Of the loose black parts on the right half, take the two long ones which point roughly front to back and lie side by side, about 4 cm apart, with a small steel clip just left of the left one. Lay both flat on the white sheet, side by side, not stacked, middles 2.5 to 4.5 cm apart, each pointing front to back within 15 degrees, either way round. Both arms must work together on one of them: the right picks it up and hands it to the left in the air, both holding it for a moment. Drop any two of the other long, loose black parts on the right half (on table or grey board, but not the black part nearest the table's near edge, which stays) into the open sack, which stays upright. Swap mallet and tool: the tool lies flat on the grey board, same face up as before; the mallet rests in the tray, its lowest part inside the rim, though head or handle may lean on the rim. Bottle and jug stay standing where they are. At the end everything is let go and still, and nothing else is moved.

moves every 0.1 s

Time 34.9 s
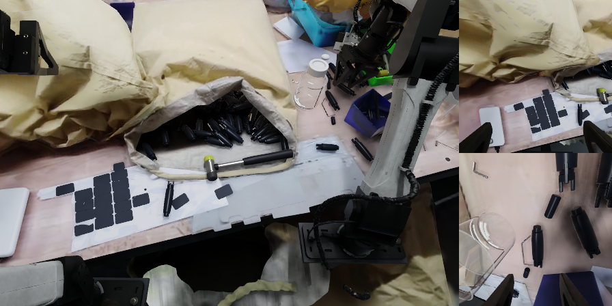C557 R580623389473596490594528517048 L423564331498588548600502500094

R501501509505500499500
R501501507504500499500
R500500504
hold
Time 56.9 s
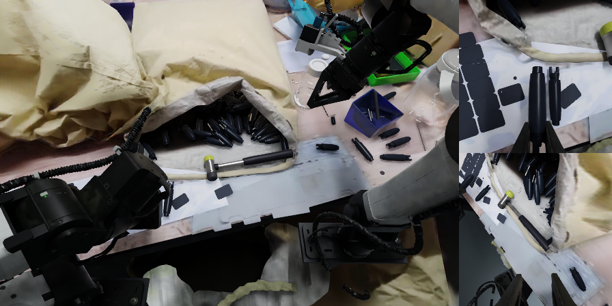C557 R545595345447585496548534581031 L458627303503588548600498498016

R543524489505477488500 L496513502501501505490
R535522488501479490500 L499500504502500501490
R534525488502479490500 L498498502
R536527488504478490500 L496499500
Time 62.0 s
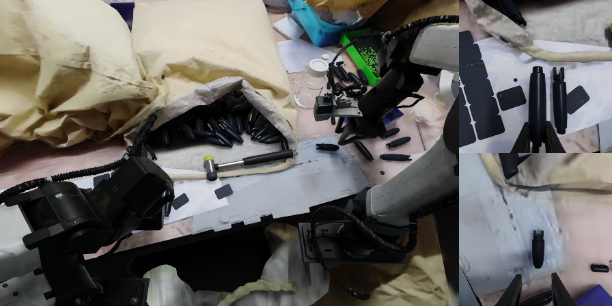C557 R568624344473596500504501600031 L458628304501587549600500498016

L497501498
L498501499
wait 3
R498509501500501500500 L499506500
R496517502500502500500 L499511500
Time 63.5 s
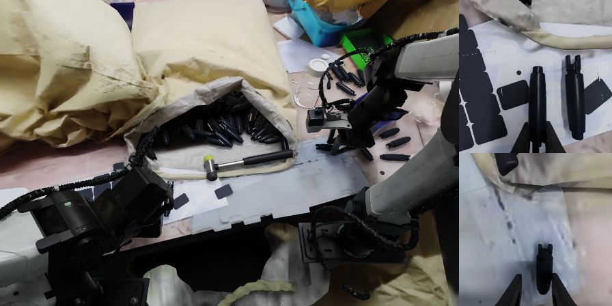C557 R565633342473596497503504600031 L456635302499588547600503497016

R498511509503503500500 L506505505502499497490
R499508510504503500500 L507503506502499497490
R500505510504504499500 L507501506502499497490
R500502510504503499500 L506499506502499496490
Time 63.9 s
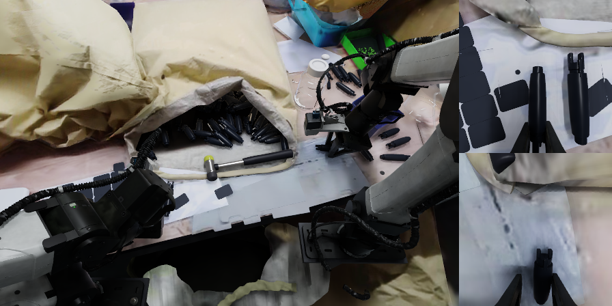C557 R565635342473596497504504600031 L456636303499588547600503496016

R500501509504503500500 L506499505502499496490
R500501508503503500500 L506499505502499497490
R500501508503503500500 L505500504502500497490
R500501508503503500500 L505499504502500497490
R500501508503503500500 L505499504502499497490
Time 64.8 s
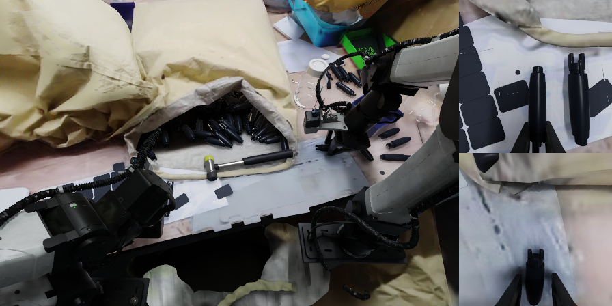C557 R565636344473596500506501600031 L456636303499588547600503497016

R499500502 L505500504501499497490
L505500504501499497490
L505499504501499497490
L506499504502500497490
L506499504502500497490
L505499504502499497490
L505500504501499497490
L505499504501499497490
L505499504502499497490
L506499504502500497490
L505499504501500497490
L505499504501499497490
L505499504502499497490
L506499504502500497490
L506499504501499497490
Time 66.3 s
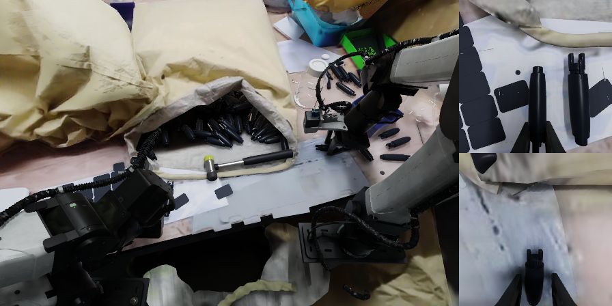C557 R565636344473596501507501600031 L456636303499588547600503497016

L505499504501499497490
L505499504502499497490
L506499504502499497490
L505499504502499497490
L505499504501499497490
L505499505502499497490
L505499504502499497490
L505499504502499497490
L505499504501499497490
L505499504501499497490
L505499504501499497490
L506499504502500497490
L506499504502500497490
L506499504502499497490
L505499504502499497490
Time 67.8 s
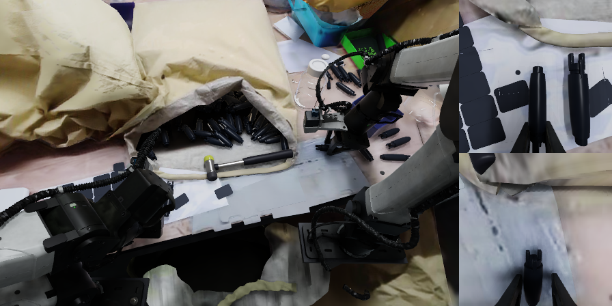C557 R565636344473596501507501600031 L456636303499588547600503497016

R500500500500500500469 L505499504501499497514
R500500500500500500469 L505499504501499497514
R500500500500500499485 L505499504502499497512
R500500500500500499485 L506499504502499497500
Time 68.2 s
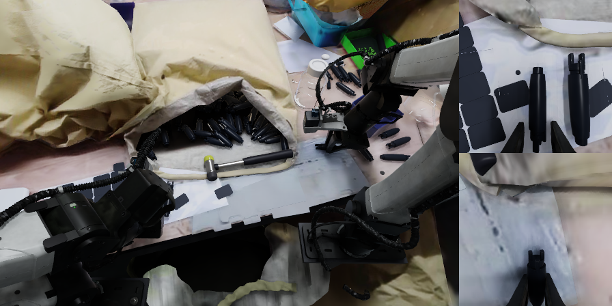C557 R565636344473596501507501600017 L456636303499588547600503497028

R501500500500500500485 L505500504501499497500
L505500504501499497500
R502486504502500499490 L509487504502499495500
R503472508504500499490 L513475503503499493500
R503462507504500499490 L510464499503499494500
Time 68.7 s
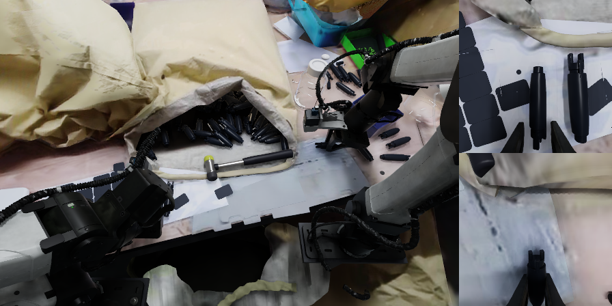C557 R565634346473596504507498600017 L456634303499588547600503496028

R502456504 L508456497503499494500
R500456496 L494457496502500496500
R499459489496500500490 L479462495500501499500
R498483485493500501490 L470470496499504502500
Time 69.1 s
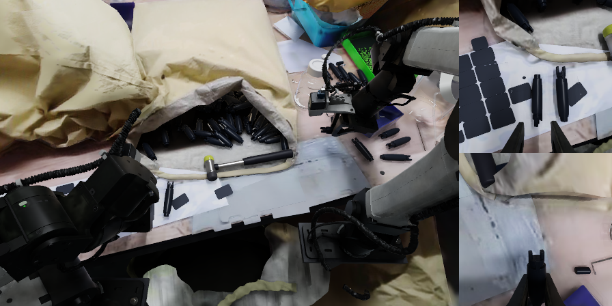C557 R566623349474596509506493600017 L454622303502585552600498498028

R498506482491500501490 L470475497498507503500
R498511483491500501490 L477480496497511502500
R499509486492500501490 L483481497497514501500
R500502493495500500490 L489479498499516499500
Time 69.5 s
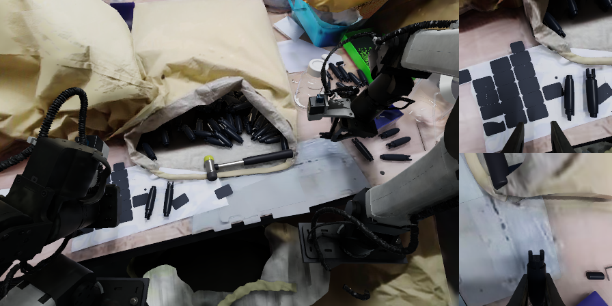C557 R565625346473596504506498600017 L441617303497586551600504499028

R501499495496500500490 L492477500500517498500
R501499495496500500490 L494479501501517497500
R501499495496500500490 L495481503501517497500
R501499495497500500490 L495484504502517496500
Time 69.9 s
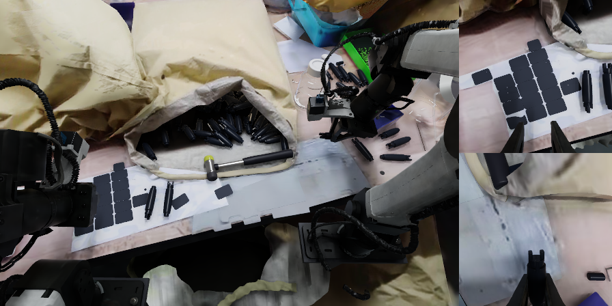C557 R565626346473596504506498600017 L433614302497588548600506495028

R501498495497500500490 L495485506502517496500
R501498495497500500490 L494491505502516495500
R501498495497500500490 L496495505502516495500
R501498495497500500490 L499496506503515495500
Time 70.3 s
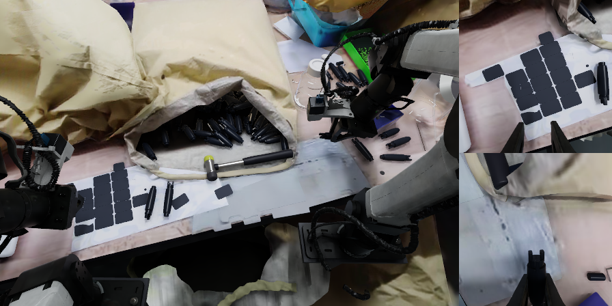C557 R565626346473596504506498600017 L426615300499590544600505491028

R501498495497500500490 L502495508505514495500
R501498495497500500490 L503495510506512495500
R501498496 L503495510507509496500
R502498498 L502496511507507496500
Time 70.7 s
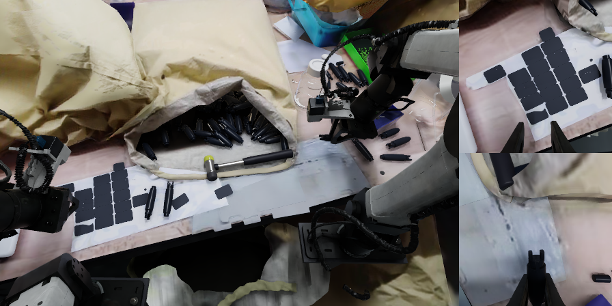C557 R564626344473596501506501600017 L423616300502590544599505485028

R502498500 L502497511507506496500
R502498502 L500498512506505496500
R501498502 L500499512506505496500
R501498502 L501498513507505496500
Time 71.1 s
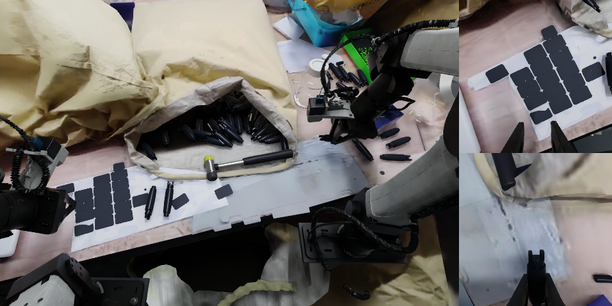C557 R564626344472596500506502600017 L422617300503590543599505483028

R501499502 L503497513507504496500
R502499502 L505496513507504496500
R502499502 L506496512507504496500
R502499502 L506496512507503495500
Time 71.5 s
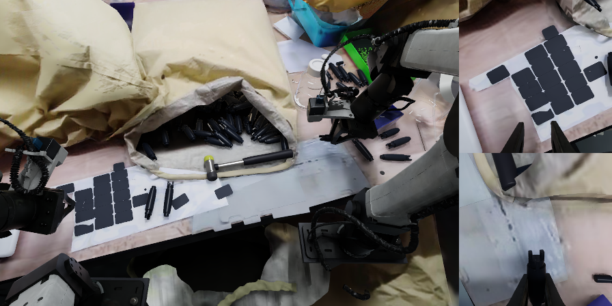C557 R564626344472596500506502600017 L421617300503590544598505482028

R501499502 L506496512507503495500
R501499502 L505495512507503495500
R501499502 L505496512507503496500
R502499502 L505496512506503496500
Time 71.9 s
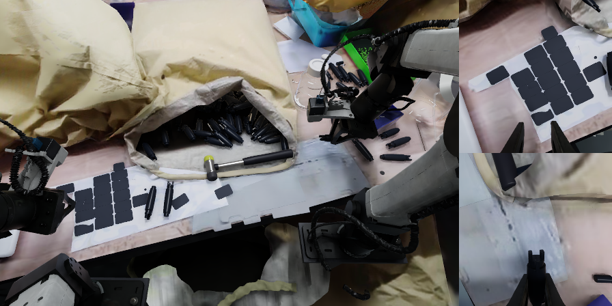C557 R564626344472596500506502600017 L421617300504590544598505482028

R502499502 L505496512506502496500
R502499502 L505495511506502496500
R501499502 L504495511506502496500
R501499502 L504495511506502496500
R501499502 L505495511506502496500
L505495511506502496500
L505495511506502496500
L505495511506502496500
L505495511506502496500
R501484502502500499490 L504495511506502496500
R502467504505499499490 L504495511506502496500
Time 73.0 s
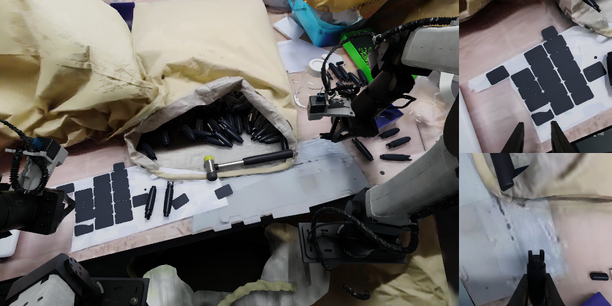C557 R565623345473596501506500600017 L421617300504590544598505482028

R498455496504498498490 L505495511506502496500
R493450484503498499490 L505495511506502496500
R485462467499497499490 L505495511506502496500
R479476456496497500490 L505495511506502496500
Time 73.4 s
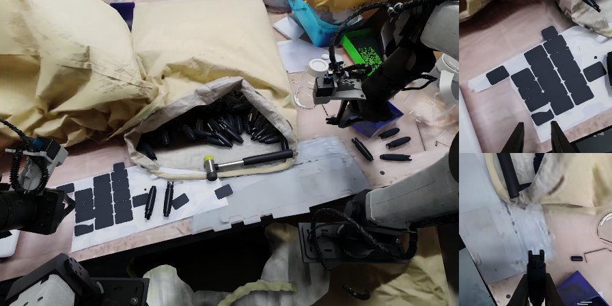C557 R563609343474596507504494600017 L421617300504590544598505482028

R476486451494497500490 L505495511506502496500
R483494461494500500490 L504495511506502496500
R481501461493501500490 L504495511506502496500
R478506462494501500490 L505495511506502496500
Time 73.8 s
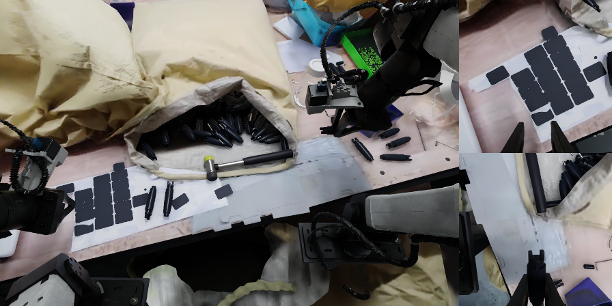C557 R556606333473596503499497600017 L421617300504590544598505482028

R473507457494501499490 L505495511506502496500
R481505466496503499490 L505495511506502496500
R480504470497504499490 L504495511506502496500
R476506473499504499490 L505495511506502496500
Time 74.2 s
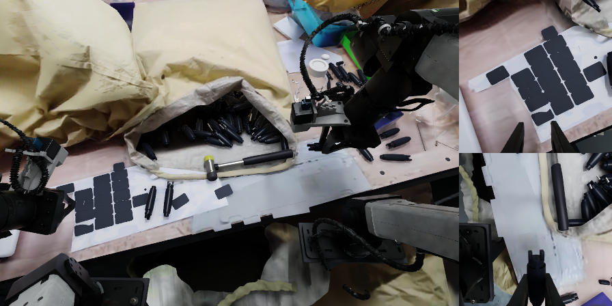C557 R547606323473596500494499600017 L421617300504590544598505482028

R478506477499503499490 L505495511506502496500
R477506479501505500490 L505495511506502496500
R475506483502507500490 L504495511506502496500
R469507480502505500490 L504495511506502496500
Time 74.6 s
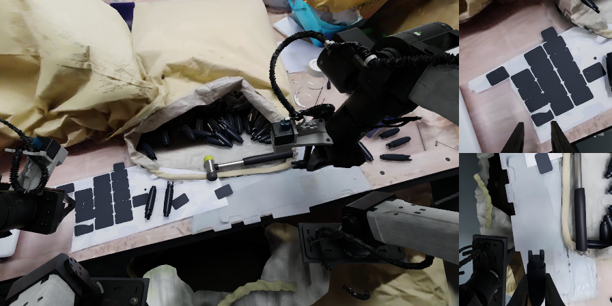C557 R538606313473596496489501599017 L422617301504589545598505482028

R467506482503507501490 L505496510506502496500
R466504486503509502490 L505496510505502496500
R463503488503510503490 L505496509505502496500
R471501497504510504490 L504496509505502496500
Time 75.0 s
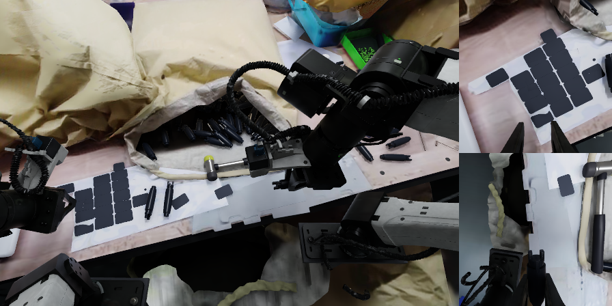C557 R528607304475597494485502599017 L422617301505589545598504481028

R468501497504510504490 L504496508505501497500
R464500495504509505490 L504496508505502497500
R461500493504506505490 L504497508505502497500
R458500492504507506490 L504496508505502497500
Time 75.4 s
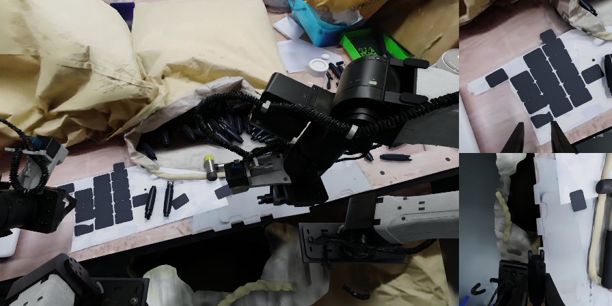C557 R521609298478597493485504599017 L422617301505589545598504481028

R455500491505508508490 L504497508505502497500
R451499486505506509490 L504497508504502497500
R459497493504507510490 L504497508504502497500
R459499492504507510490 L504497508504502497500
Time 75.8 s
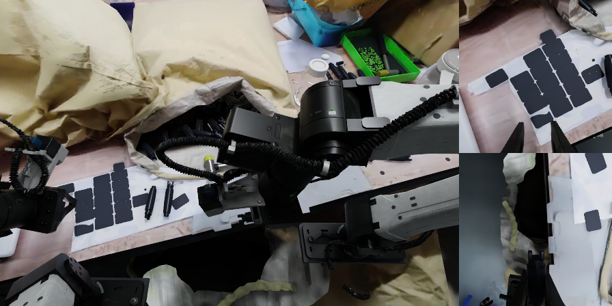C557 R512611291479598493485504599017 L422617301505589545598504481028

R457501488504506510490 L503497508504501497500
R453505481503504509490 L503497508505501497500
R458502486503504510490 L503497507504501497500
R462508489502505510490 L503497506504501497500
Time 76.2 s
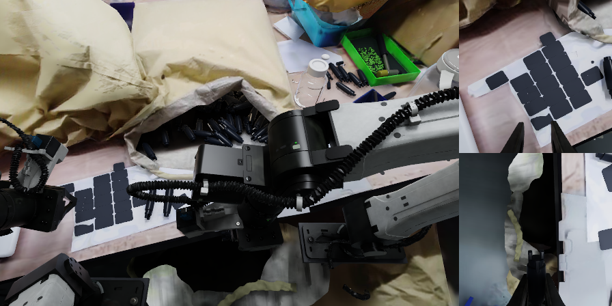C557 R505615284480598493484504599017 L422617302506588546598504481028

R465514489502505510490 L503497505503501498500
R467520487502504508490 L503498505503501498500
R472520489502503507490 L503498505503501498500
R481521496503504507490 L503498505503501498500
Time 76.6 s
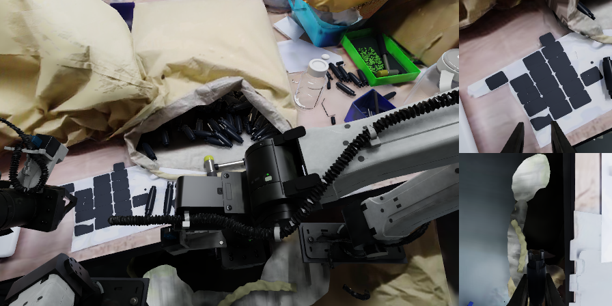C557 R499621279480598493484504599017 L422617302506588547598503481028

R486519501503504507490 L503498505503501498500
R489518503503504506490 L503498505503501498500
R489516503503503506490 L502498504503500498500
R489514503502502506490 L502498504503500498500
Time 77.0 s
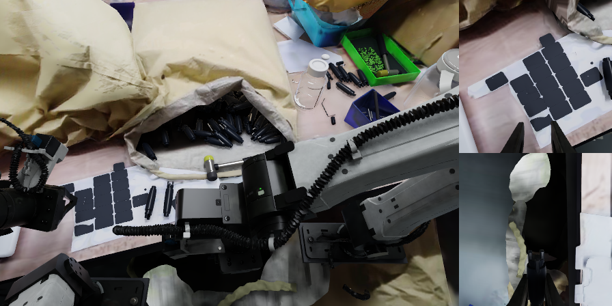C557 R499626279480598494485503599017 L422617302506588547598503481028

R490512503502502506490 L502498504502500498500
R490511503502502506490 L503498504502501498500
R491512502502502506490 L502498504
R492512503502502505490 L502498503
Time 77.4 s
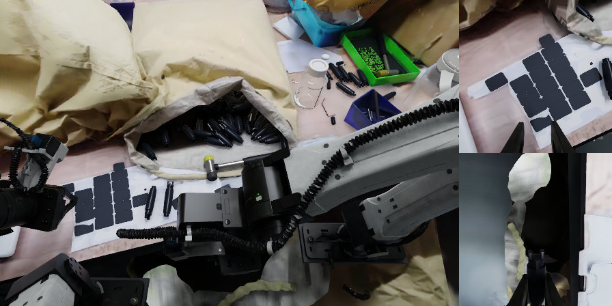C557 R499629279480598494485503599017 L422617302507588547598503481028

R492509503502502505490 L502498503
R491506502502502506490 L502498503
R491504502502502506490 L502498503
R492503503502502505490 L502498503
